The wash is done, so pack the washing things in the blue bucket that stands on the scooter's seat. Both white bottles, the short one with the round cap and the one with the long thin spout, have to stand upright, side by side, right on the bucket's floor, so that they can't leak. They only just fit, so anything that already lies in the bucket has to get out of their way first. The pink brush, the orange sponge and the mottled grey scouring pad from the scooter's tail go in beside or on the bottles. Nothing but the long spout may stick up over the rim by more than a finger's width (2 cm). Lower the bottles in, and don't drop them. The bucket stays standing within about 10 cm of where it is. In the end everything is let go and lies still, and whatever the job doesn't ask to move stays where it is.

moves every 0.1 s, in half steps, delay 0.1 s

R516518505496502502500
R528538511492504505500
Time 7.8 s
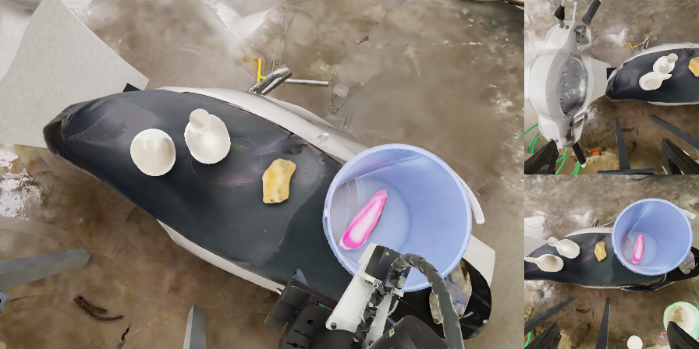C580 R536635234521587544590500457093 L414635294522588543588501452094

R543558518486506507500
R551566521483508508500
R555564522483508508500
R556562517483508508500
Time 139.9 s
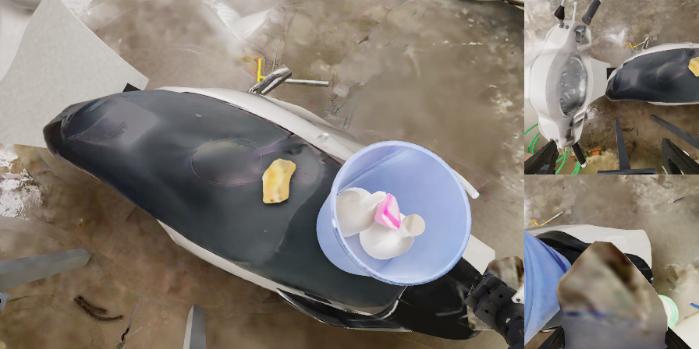C580 R620687227531592525579489440077 L414635294522588543588501452094

R448424543493518503490
R447438542492516505490
R446458539491516506490
R460472522490514505490
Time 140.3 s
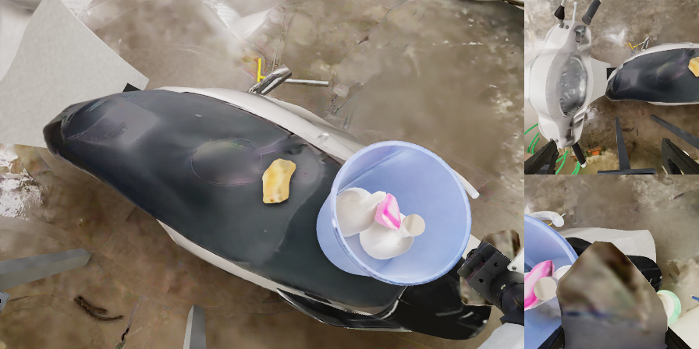C580 R613679238530593522577490437077 L414635294522588543588501452094

R466490516490512505490
R473500509491512503490
R475508510491512503490
R479506510492508502490
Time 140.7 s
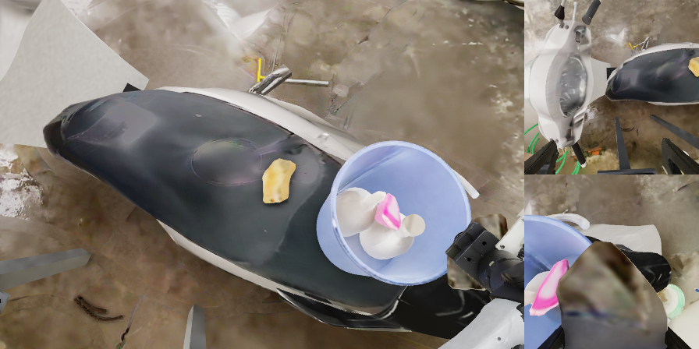C580 R608679243528594518576490435077 L414635294522588543588501452094

R480508509493508503490
R486508503494506501490
R488506500496506499490
R489504498496506499490
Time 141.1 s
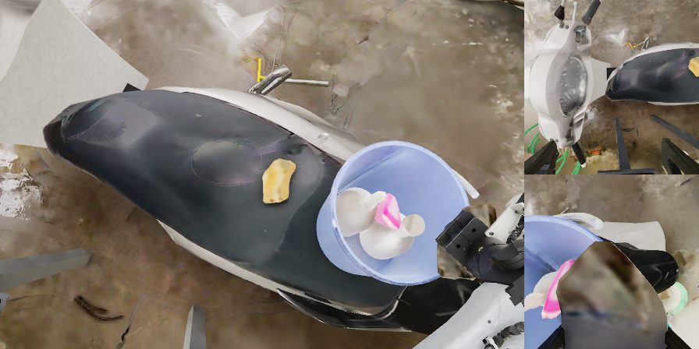C580 R605681246526595516575491434077 L414635294522588543588501452094

R490502501495504497490
R494496506496504495490
R495496504496504495490
R501490498499504494490
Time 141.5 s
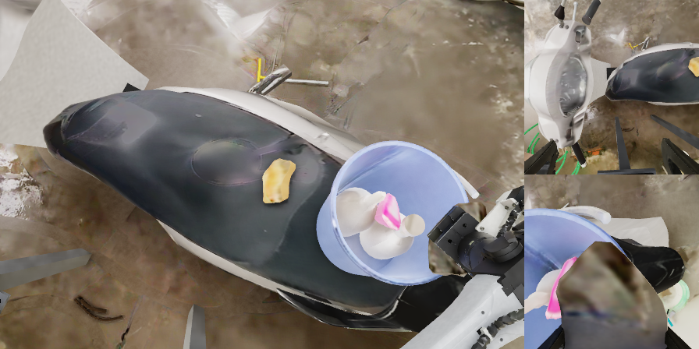C580 R602683248525596514574491434077 L414635294522588543588501452094

R504490493499504494490
R507490490499502494490
R507490490499502494490
R507490490499502494490
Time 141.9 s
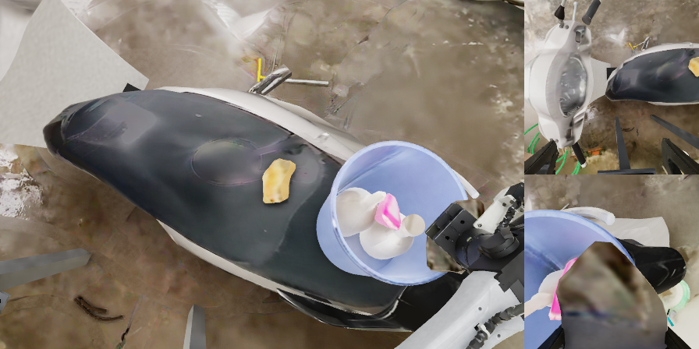C580 R602684248525596514574491433077 L414635294522588543588501452094

R505488492499502494490
R504484493
R503480495
R502480497
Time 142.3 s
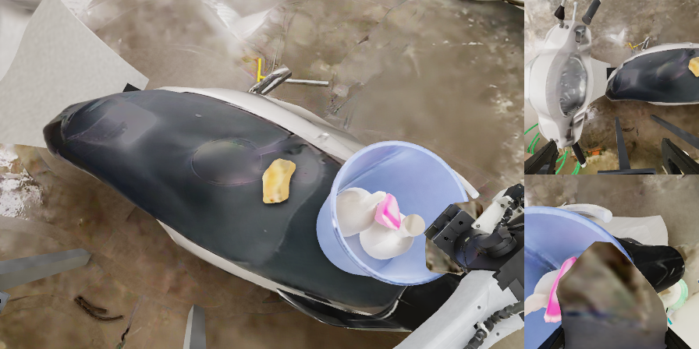C580 R602685248525596512574489433077 L414635294522588543588501452094

R501480498
R500480500
R500486500
R500492500
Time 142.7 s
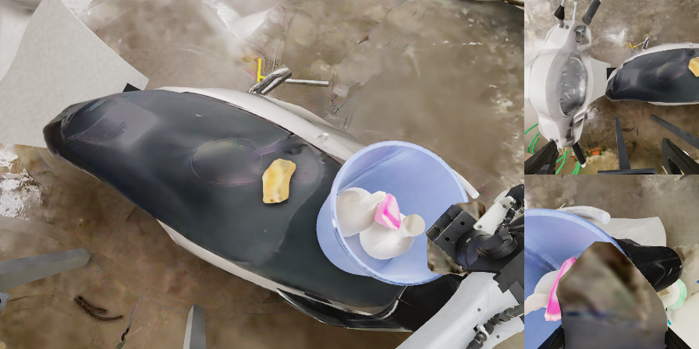C580 R602682248527595513573489433077 L414635294522588543588501452094

hold
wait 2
R486512517
R475520534498500503490
R467540540495502508490
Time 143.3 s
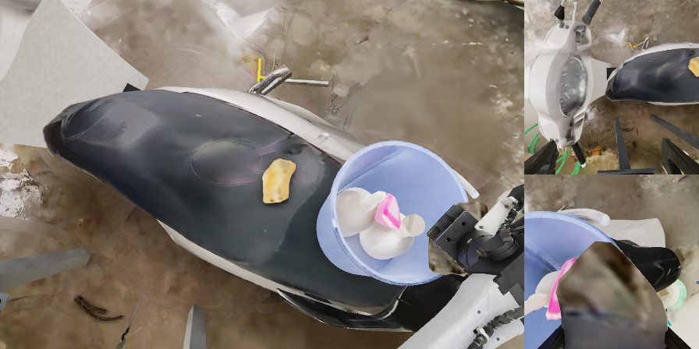C580 R602683248527595513573488433077 L414635294522588543588501452094

R461556549491502511490
R471576534490502512490
R482592517489504514490
R492590502490504512490
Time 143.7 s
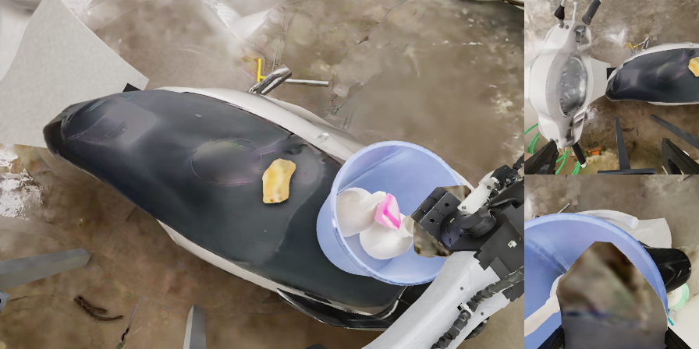C580 R597685255526596512574489434077 L414635294522588543588501452094

R494586498491504511490
R497578498493502507490
R500568500494502506490
R500564500494500506490
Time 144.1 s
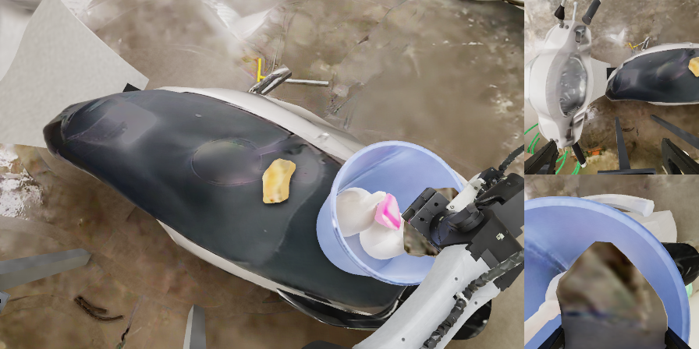C580 R596693254523597510573489433077 L414635294522588543588501452094

R502558501495500504490
R500560500495500504490
R497562498494500506490
R498558496494500506490
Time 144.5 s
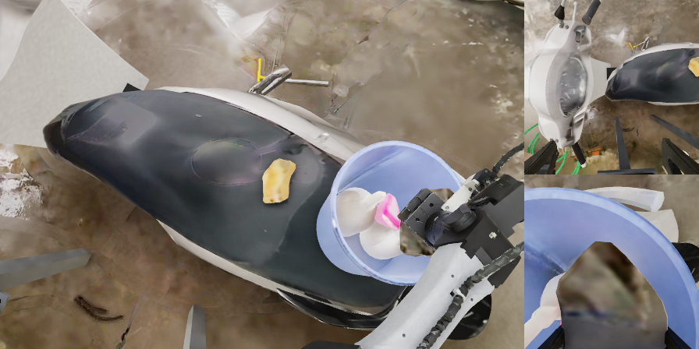C580 R596696254523597510573489433077 L414635294522588543588501452094

R499552497495500504490
R498548499495500504490
R498544499494500506490
R498536499497500505490
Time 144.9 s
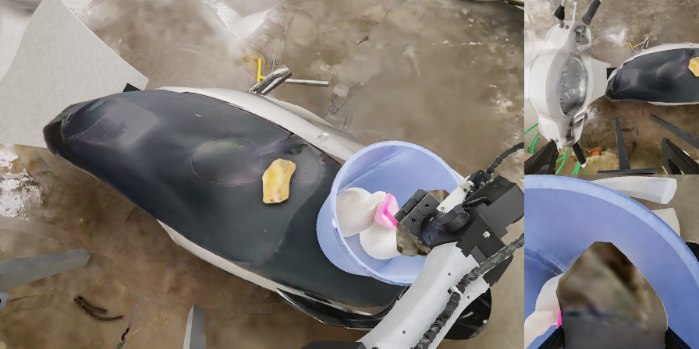C580 R596698254523597510573489433077 L414635294522588543588501452094

R498536499496500507490
R497536498496500507490
R497536498494500506490
R497534498494500506490
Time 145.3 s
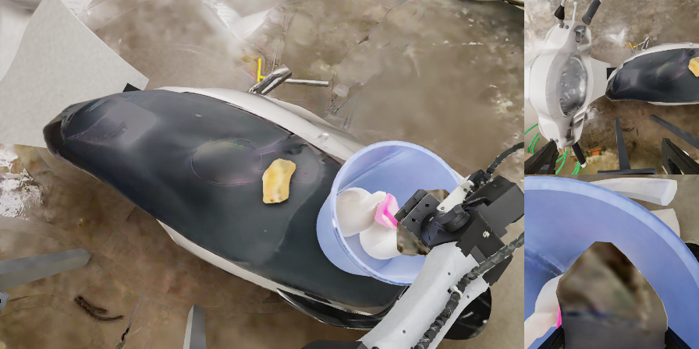C580 R596699254523597510573489433077 L414635294522588543588501452094

R497526498
R498512499
hold
R502494501
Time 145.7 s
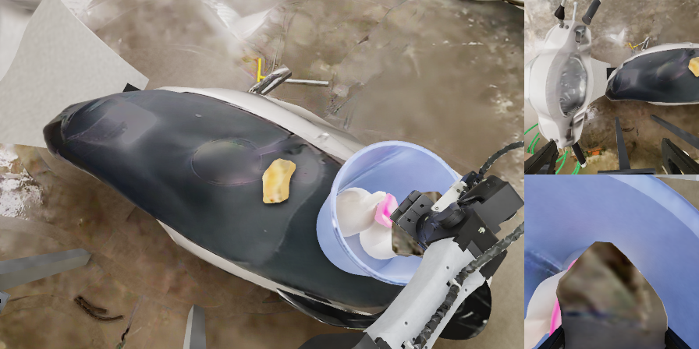C580 R596704254521598507573489433077 L414635294522588543588501452094

R502494501
R502496501
R502494501
R499496502
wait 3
R498498499502500501517
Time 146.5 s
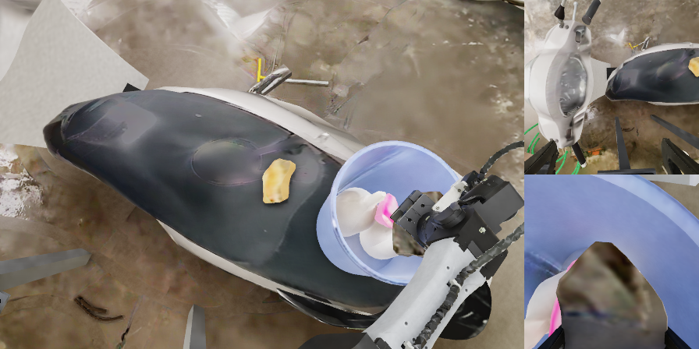C580 R596703254521597507573489433077 L414635294522588543588501452094

R498498499502500501518
R497498501502500501516
hold
hold
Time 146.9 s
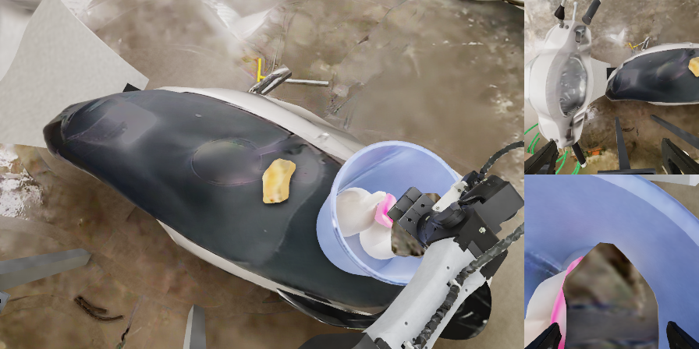C580 R596703254521597507573489433093 L414635294522588543588501452094

hold
R497482501
R496466502
R496446502
R497432505
R491422499502500497500
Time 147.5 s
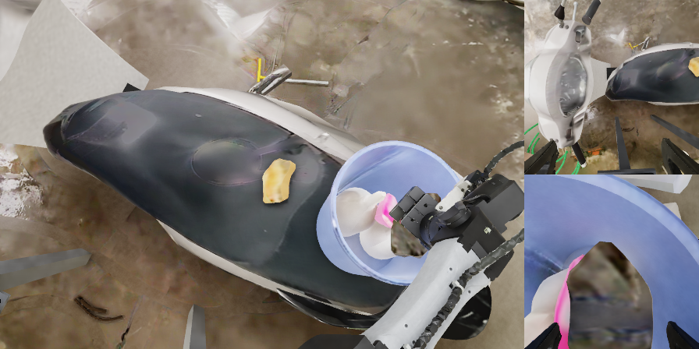C580 R596698254521597507573489433093 L414635294522588543588501452094

R485418493
R470410480504500493500
R463392473510500488500
R445390467515498481500
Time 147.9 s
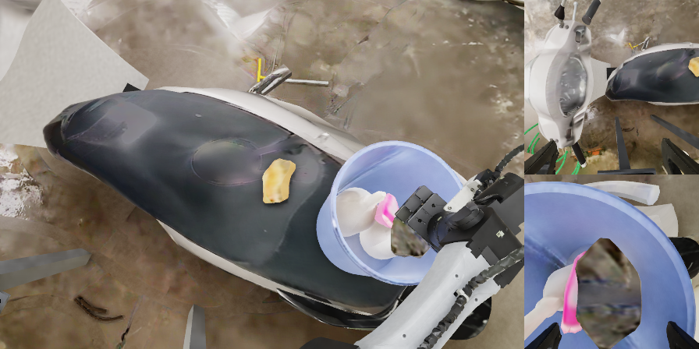C580 R594691252521597507573489432093 L414635294522588543588501452094

R440398471520498477500
R435426482522498474500
R437448495523500472500
R436466506524500470500
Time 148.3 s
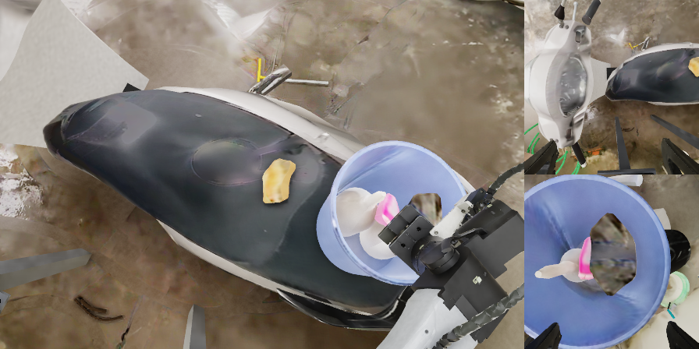C580 R582678245528595514573488432093 L414635294522588543588501452094

R438470515525500469500
R441474521526496467500
R443474525526492464500
R445480529525488466500
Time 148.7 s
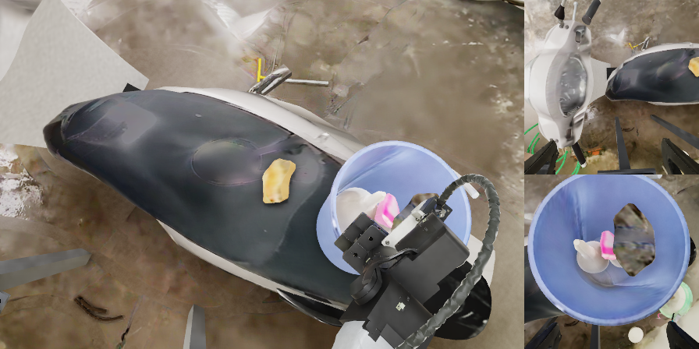C580 R565677245537590524575486435093 L414635294522588543588501452094

R445484533525486466500
R447490537522484469500
R446494539520484473500
R448498543516482475495
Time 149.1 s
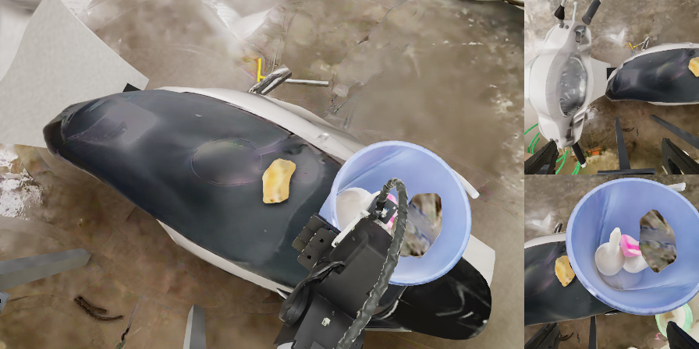C580 R552679248543584534580482443093 L414635294522588543588501452094

R448504543514482478495
R450512544510482480495
R450516544508480484500
R454524544503480488500
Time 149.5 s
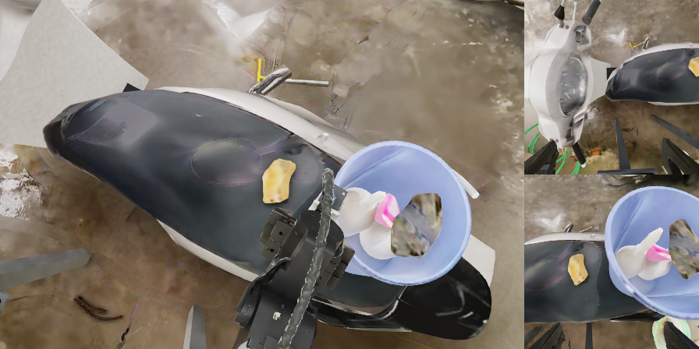C580 R540684254542581541586478454087 L414635294522588543588501452094

R457532544499480490500
R464548544493478493495
R468566539486476496495
R475574534482474498500
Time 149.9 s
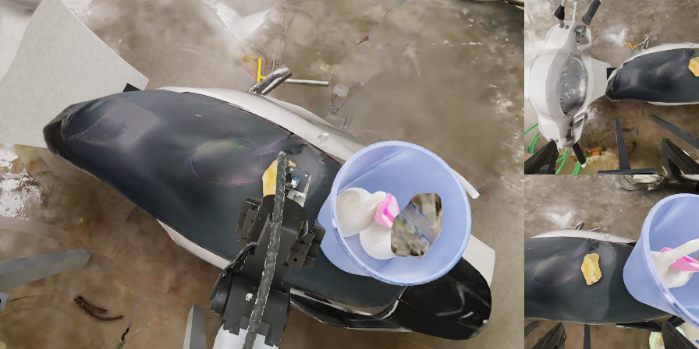C580 R532691259538582542591476465082 L414635294522588543588501452094

R478578534481472500500
R485580533482472502500
R490578537481470504500
R500574540482470505500
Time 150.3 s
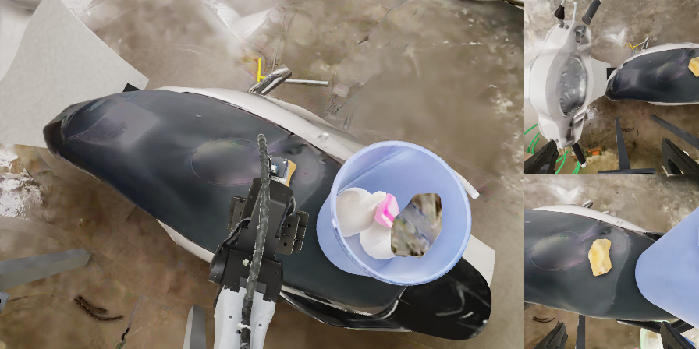C580 R529706261530590533595476479082 L414635294522588543588501452094

R507570540483470504500
R513572535483472504500
R518578528483474504500
R524580525483480504500
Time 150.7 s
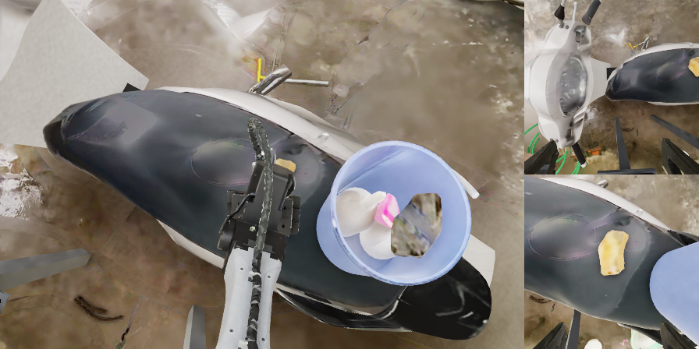C580 R529719265523594525597478495082 L414635294522588543588501452094

R526578522486486503500
R521554519493490503500
R518546516496492502500
R518540516499494502500
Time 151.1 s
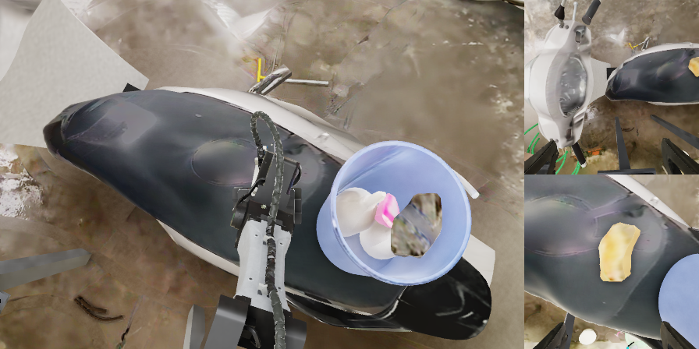C580 R531730266520596518598480501082 L414635294522588543588501452094

R519544519
R517542514499496502500
R515536510
R516528513
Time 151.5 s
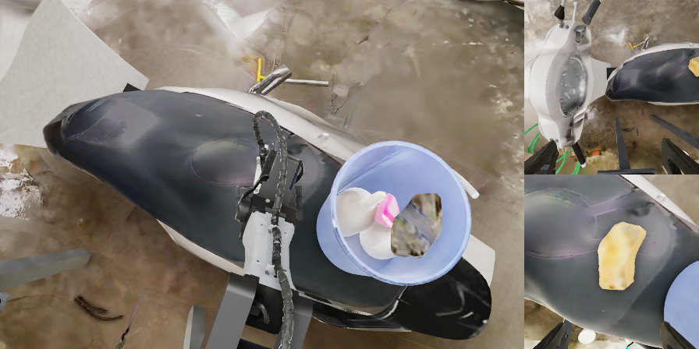C580 R533736267519597516598481502082 L414635294522588543588501452094

R513524513
R512524510
R512526510
R512526510
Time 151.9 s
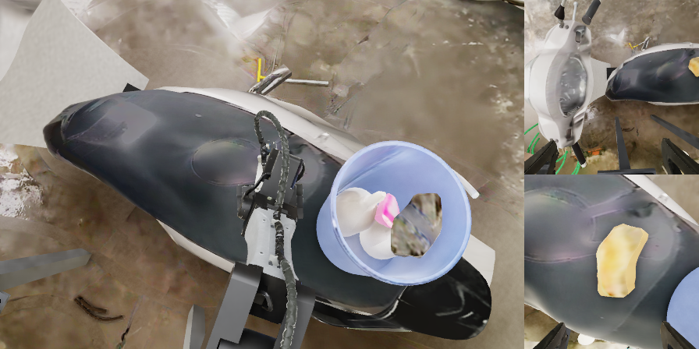C580 R533738268519597517598481502082 L414635294522588543588501452094

R512522508500498500500
R510516507
R508512505
R509510504
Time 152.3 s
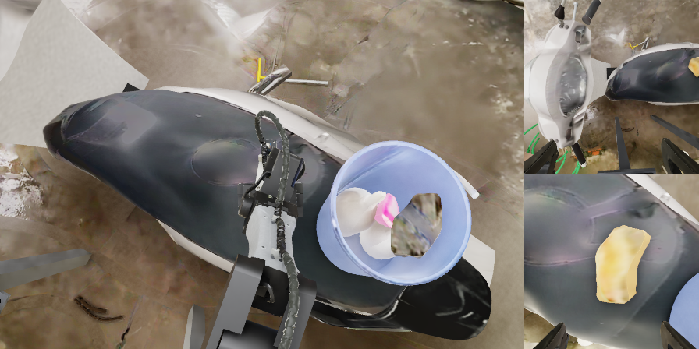C580 R534740269519597517598481502082 L414635294522588543588501452094

R508510503
R509510501
R507508500
R504506501
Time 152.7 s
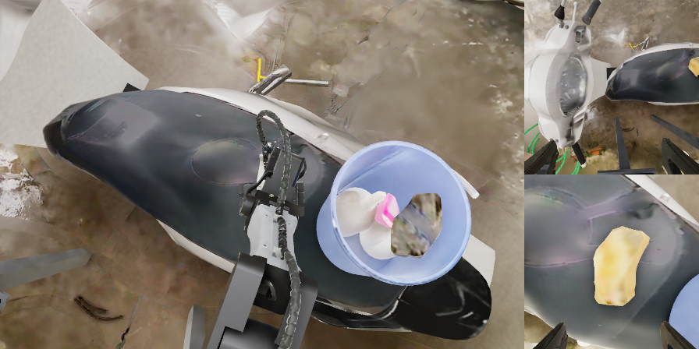C580 R535741269519597517598481502082 L414635294522588543588501452094

hold
hold
hold
hold
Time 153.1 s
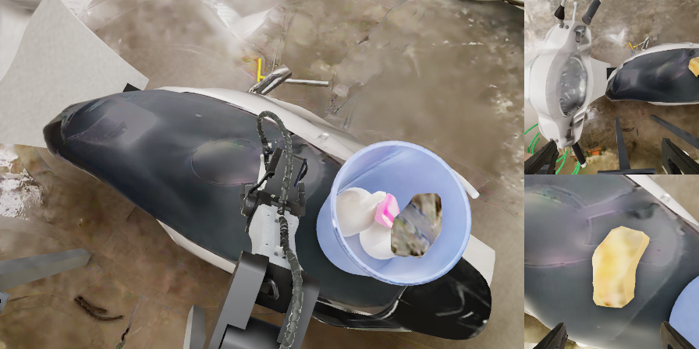C580 R535741269519597517598481503082 L414635294522588543588501452094

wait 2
R504522505
R511544509501498498500
R514558511
R515560510
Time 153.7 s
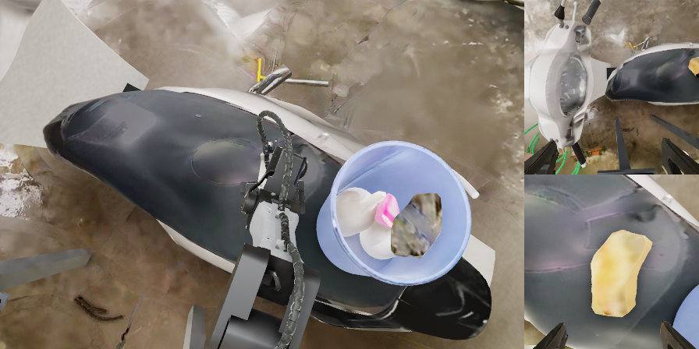C580 R536747270518597517598481503082 L414635294522588543588501452094

R515546514
R514534519
R509522515
R506514509
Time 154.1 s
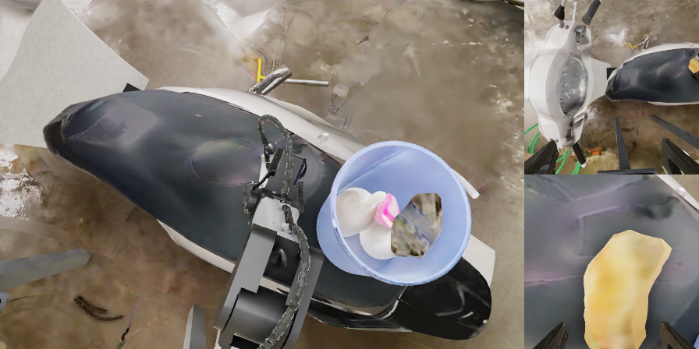C580 R537754271519597517598481504082 L414635294522588543588501452094

R504508505
R503504502
R502502501501500498495
R501502498500500500495
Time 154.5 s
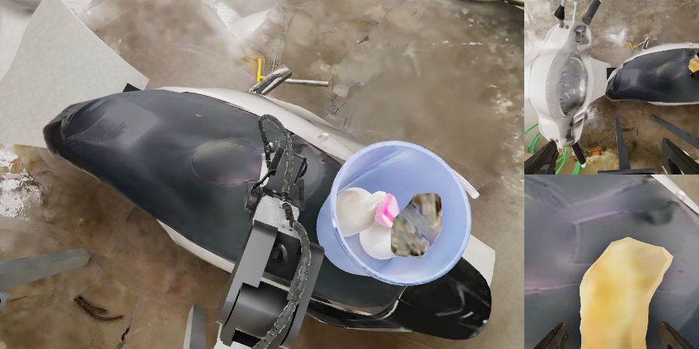C580 R538755272519596518598480504080 L414635294522588543588501452094

R499504497498500499494
R501504496498500499494
R501504496498500499494
R499502497500500500494
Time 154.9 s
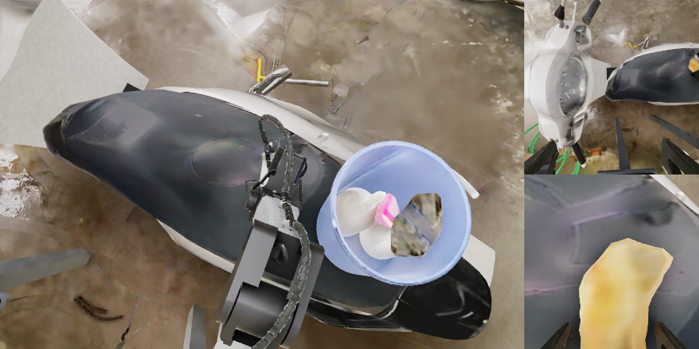C580 R538755272519596518598480504072 L414635294522588543588501452094

R501500498500500500494
R499500497500500500494
R499500497498500499494
R499500497498500499494
